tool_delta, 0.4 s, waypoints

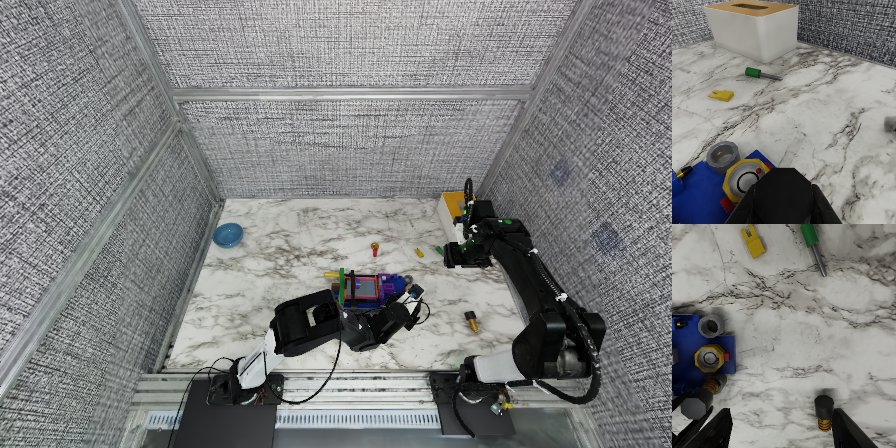R 354 716 441, -1 97 26, 100 0 0, 62. L 242 827 379, 69 29 66, 68 4 -73, 30. Camera 897, -1 77 64, 100 1 0

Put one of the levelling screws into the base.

R500500500500500500501 L495499502501500501470
